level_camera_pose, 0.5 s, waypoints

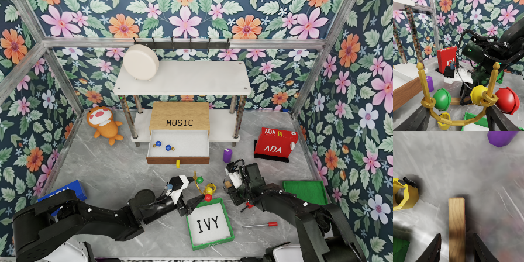R 159 855 406, -26 85 45, 88 1 48, 39. L 9 696 341, 87 1 49, 49 0 -87, 68. Camera 883, 1 76 65, 100 -1 0
R540714351474585545588501548039 L502674335587501549549500413068

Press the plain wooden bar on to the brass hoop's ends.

R540717352477587544588500548038 L502674335587500549549500413057
